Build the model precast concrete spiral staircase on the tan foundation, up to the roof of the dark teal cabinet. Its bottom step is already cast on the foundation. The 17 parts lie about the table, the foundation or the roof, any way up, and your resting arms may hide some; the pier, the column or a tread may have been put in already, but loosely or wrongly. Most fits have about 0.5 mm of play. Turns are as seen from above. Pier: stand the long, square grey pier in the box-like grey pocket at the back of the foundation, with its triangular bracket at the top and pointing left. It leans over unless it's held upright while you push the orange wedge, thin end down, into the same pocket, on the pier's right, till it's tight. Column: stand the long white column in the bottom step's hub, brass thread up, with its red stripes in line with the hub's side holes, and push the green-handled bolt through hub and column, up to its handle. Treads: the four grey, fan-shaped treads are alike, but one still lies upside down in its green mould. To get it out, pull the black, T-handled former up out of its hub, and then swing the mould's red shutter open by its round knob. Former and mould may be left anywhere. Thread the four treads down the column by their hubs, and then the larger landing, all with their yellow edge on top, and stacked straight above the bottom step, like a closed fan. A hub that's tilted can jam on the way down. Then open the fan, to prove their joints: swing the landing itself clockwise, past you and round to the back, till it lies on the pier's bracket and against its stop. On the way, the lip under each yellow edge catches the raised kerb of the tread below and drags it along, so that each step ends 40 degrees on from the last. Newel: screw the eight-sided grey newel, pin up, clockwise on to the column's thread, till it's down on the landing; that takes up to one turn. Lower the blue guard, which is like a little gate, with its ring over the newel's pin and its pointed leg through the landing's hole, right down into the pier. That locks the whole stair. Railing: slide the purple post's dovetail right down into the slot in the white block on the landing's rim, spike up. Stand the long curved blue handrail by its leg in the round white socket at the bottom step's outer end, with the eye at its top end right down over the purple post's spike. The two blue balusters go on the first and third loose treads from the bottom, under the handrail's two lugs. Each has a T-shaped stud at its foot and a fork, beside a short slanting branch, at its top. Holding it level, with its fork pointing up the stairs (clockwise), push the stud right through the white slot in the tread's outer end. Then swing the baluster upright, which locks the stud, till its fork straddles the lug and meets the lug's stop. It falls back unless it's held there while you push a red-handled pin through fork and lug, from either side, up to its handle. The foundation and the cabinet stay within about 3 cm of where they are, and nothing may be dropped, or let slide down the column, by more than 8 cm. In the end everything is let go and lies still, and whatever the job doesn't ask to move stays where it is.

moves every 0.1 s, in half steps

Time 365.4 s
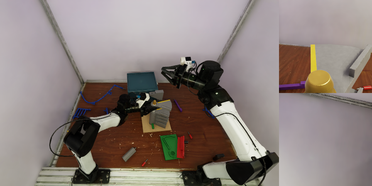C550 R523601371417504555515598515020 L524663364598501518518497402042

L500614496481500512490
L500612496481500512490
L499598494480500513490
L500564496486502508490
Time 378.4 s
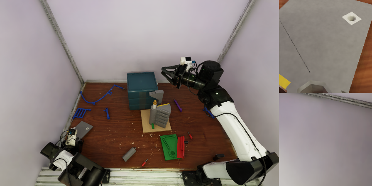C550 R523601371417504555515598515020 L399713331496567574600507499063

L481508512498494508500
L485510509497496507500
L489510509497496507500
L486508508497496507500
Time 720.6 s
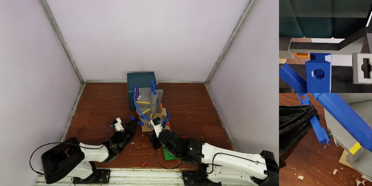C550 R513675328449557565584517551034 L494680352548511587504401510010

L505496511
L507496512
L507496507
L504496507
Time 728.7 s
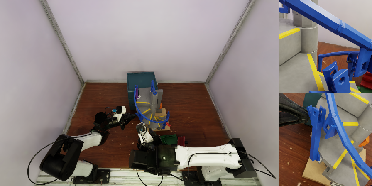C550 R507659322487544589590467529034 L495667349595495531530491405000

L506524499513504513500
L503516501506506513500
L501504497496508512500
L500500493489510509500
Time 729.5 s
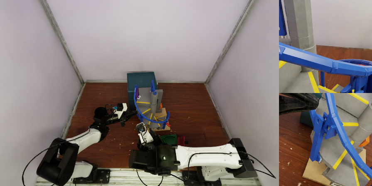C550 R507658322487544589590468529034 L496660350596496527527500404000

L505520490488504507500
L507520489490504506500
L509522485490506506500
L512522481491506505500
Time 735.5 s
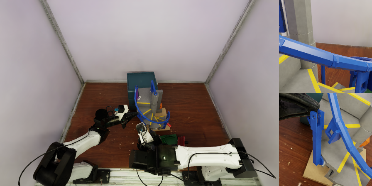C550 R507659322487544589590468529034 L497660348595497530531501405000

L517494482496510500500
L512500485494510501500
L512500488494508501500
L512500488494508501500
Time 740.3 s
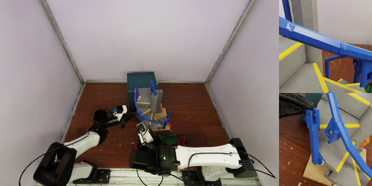C550 R507659322487544589590468529034 L494663350594498533534501406000

L490522499494508501500
L495514496496510500500
L502506492498510501500
L513496483500512500500
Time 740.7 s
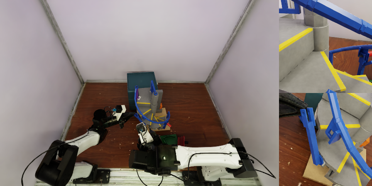C550 R507659322487544589590468529034 L492666352594500535535499406000

L519490477502512499500
L524486474502512499500
L527482472502512499500
L531482470500512500500
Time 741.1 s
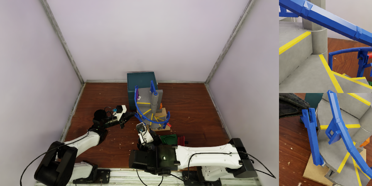C550 R507659322487544589590468529034 L493664351593499536536500407000

L531484470499512498500
L530484472497512499500
L530486472496512500500
L532486471496514500500
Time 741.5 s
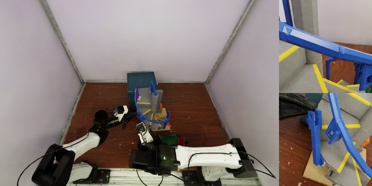C550 R507659322487544589590468529034 L496661349594498535535502406000

L532486471496514500500
L523494476496514500500
L516500483494510501500
L511504491494508501500
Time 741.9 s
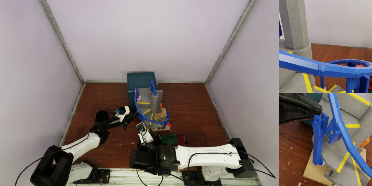C550 R507659322487544589590468529034 L498660347594497533533503406000

L511504491494508501500
L511504491494508501500
L511504491494508501500
L511504491494508501500
L511504491494508501500
L506506494494508501500
L498508497496508500500
L494512499496508500500
L489516502494508501500
L489520502494508501500
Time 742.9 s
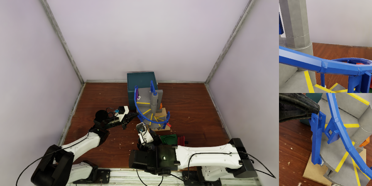C550 R507659322487544589590468529034 L497660347595497532532502405000

L488522503494508501500
L489522502496508500500
L488522500496508500500
L488522500496508500500
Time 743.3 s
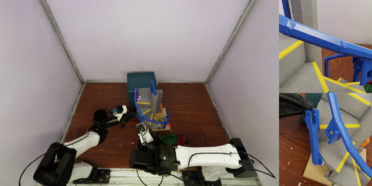C550 R507659322487544589590468529034 L494663350594498533533501406000

L489520497496508500500
L496512493497508499500
L503504489499510498500
L512494481499512498500
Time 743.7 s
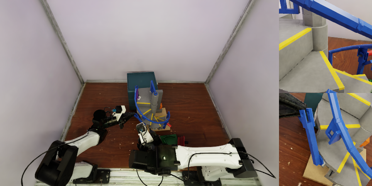C550 R507659322487544589590468529034 L492666351594500535535500406000

L519490477499512498500
L524486474499512498500
L527484472499512498500
L529482471499512498500
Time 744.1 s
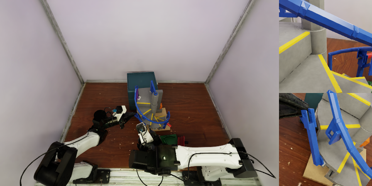C550 R507659322487544589590468529034 L493665350593499535536501407000

L531484470497512499500
L531484470496512500500
L532486471496514500500
L530486472496514500500
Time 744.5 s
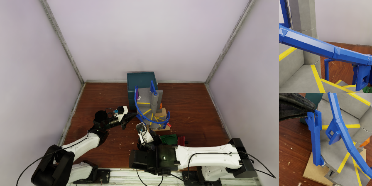C550 R507659322487544589590468529034 L496661348594498535535502406000

L528488473496514500500
L523494476494512501500
L518498480494512501500
L513502487494508501500
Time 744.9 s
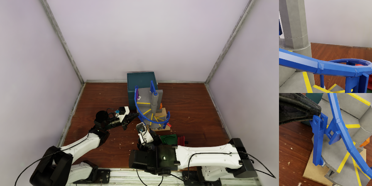C550 R507659322487544589590468529034 L498660346594497533533502406000

L512504488494508501500
L510504489494508501500
L510504489494508501500
L510504489494508501500
L510504489494508501500
R493498500510500508494 L507502493496506500500
R486496497520500518494 L506500494496504500500
R486502499530500522500 L505500497
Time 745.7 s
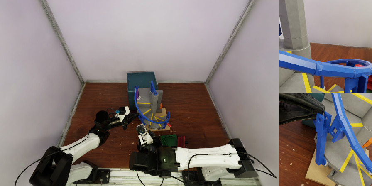C550 R506661322485541590591469529029 L498660346594497533533503406000

R486502504532500522500 L503500498498502501500
R488498512530502522500 L500498500
R489492516527502521500 L499498503500500500500
R488488519524502520500 L498496504
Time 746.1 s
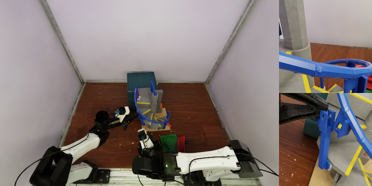C550 R506665322481529594592471527029 L498660346594497533533503406000

R490488522523502519500 L496496505500498500500
R490488522519502516500 L498498504
R490486522518502515500 L498500504
R493484523517504516500 L498498504
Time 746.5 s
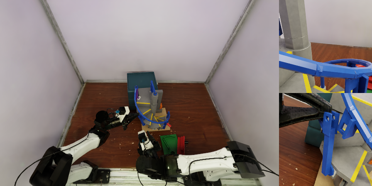C550 R505668324478520595592473527029 L498660346594497533533503406000

R496484524515504517500 L498498504
R496486524514504515500 L498498504
R496488524513504513500
R493492523512502512500
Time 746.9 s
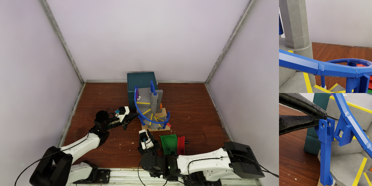C550 R504667327477514596594476525029 L498660347594498534534502406000

R493498523511502510500
R493500523512502509500
R491500524511500510500
R491500524511498510500
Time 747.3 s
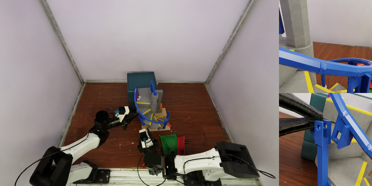C550 R505669330479508597595477523029 L498660347594498534534502406000

R490500525511498510500
R488500522510496508500
R488502519509496506500
R489500516507496507500
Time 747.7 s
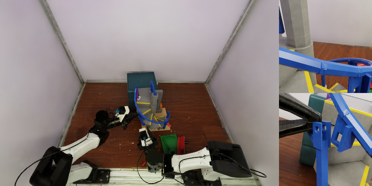C550 R504670333479504598595478521029 L498660347594498534534502406000

R492502514505496504500
R495508515504498500500
R496510512
R494510509
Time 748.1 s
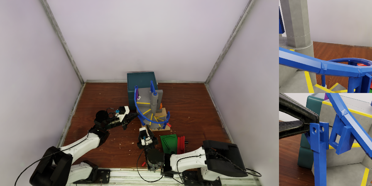C550 R504671334480502598595478520029 L498660347594498534534502406000

R494506506
R494504506
R494504506
R494506506
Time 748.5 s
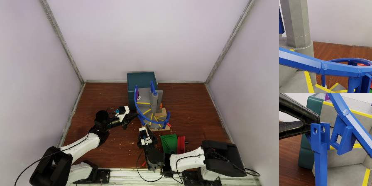C550 R504671335480502598595478520029 L498660347594498534534502406000

R496506505
R497504502
hold
hold
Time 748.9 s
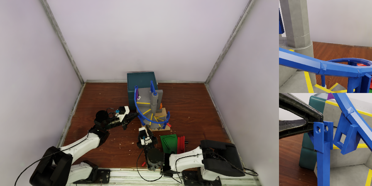C550 R503671335478502598595478521029 L498660347594498534534502406000

hold
hold
hold
R495502515502504499500
R493502530503510498500
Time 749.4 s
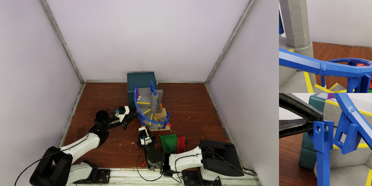C550 R503673336480502598595476520029 L498660347594498534534502406000

R491500527502508499500
R483488527504506502500
R484480524504504507500
R483486522503504505500
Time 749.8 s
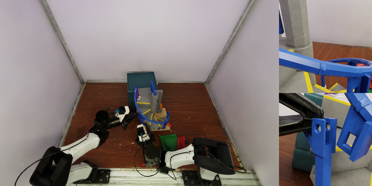C550 R503674341484501599595474516029 L498660347594498534534502406000

R486488520
R487486517
R487484517
R488486519
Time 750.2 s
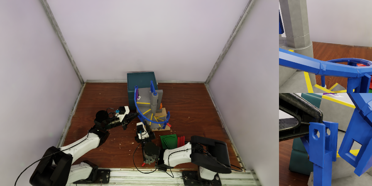C550 R502674344485501599595474515029 L498660347594498534534502406000

R487486517
R490488518
R488488512
R490488506
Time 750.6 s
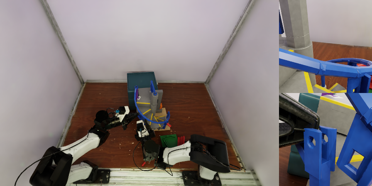C550 R502674346485501599595474515029 L498660347594498534534502406000

R488488503
R489488502
R489488502
R489488502
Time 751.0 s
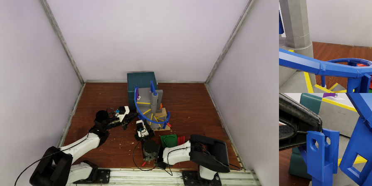C550 R502673346484501599596475515029 L498660347594498534534502406000

R491490501
R496494500
hold
hold
hold
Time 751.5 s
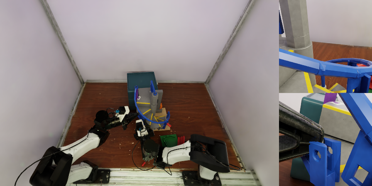C550 R501672346484500599596476515029 L498660347594498534534502406000

R500500500500500500483
R499500498500500500483
R499500498500500500491
hold
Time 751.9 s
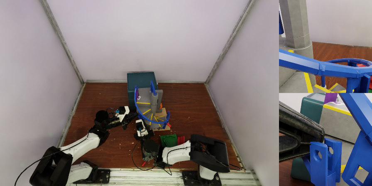C550 R501672346484500599596476515014 L498660347594498534534502406000

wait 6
L491500494
L481498488500502500500
L473498486
L467498480502504499500
L471506487
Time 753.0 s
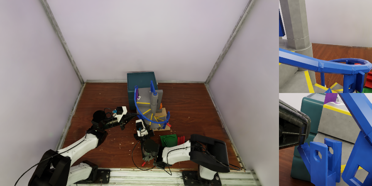C550 R501672346484500599596476515013 L495659346595497532532503405000

L478516495500504500500
L484520501
L487522506500504500500
L488524507500504500500
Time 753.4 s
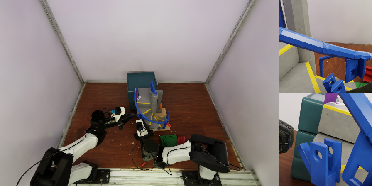C550 R501672346484500599596476515013 L493662346595498530530502405000

L488520507502504499500
L486520508502504499500
L487520510
L489514505
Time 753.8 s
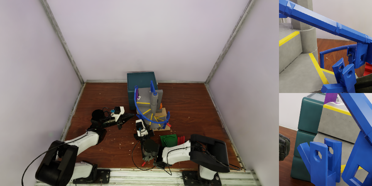C550 R501672346484500599596476515013 L491665349596498527527501404000

L499508503501500497500
L506504501
L509506504499498498500
L511504503
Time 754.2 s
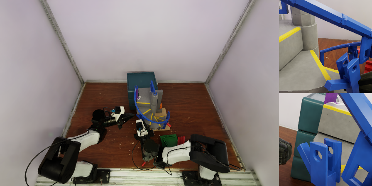C550 R501672346484500599596476515013 L492667349596498526526501404000

L516498499
L518494498
L511494503
L506494506
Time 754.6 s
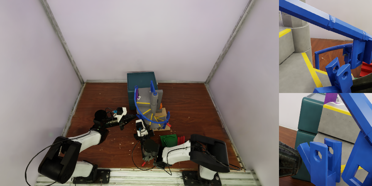C550 R501672346484500599596476515013 L494667348597498525525500403000

L500494507
L500494507
L499494506
L499494506
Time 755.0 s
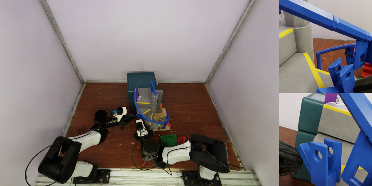C550 R501672346484500599596476515013 L494667348596498526526500404000

L500494504
L499494503
L500494500
L500496500
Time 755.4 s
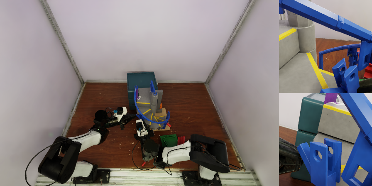C550 R501672346484500599596476515013 L495667349596498528528500404000

L499496498
L501496497
L499496498
hold
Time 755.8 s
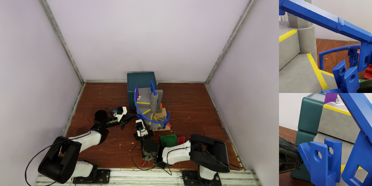C550 R501672346484500599596476515013 L495667349596498528528500404000

R500500500500500500515
R500500500500500500515
R500500500500500500509
hold
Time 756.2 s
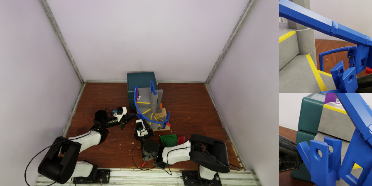C550 R501672346484500599596476515028 L495666349596498528528501404000

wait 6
R504502483500502500500
R506502471
R508502471
R511502468
R517504471
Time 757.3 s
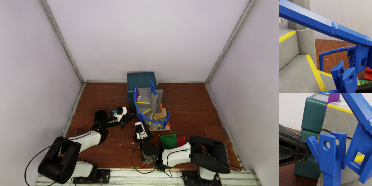C550 R500673342484500599596476516028 L495666349596498528528501404000

R517502471
R517498473
R517496482
R517494482
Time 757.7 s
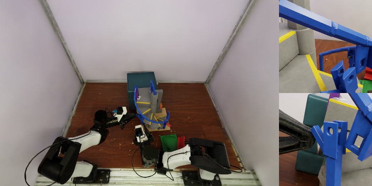C550 R500673339484500599596475515028 L495666349596498528528501404000

R515492482
R512492478500500500500
R514492480
R515492486
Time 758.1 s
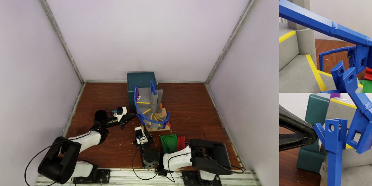C550 R500673337484500599596476516028 L495666349596498528528501404000

R514494492
R513494494
R513496494
R513496494
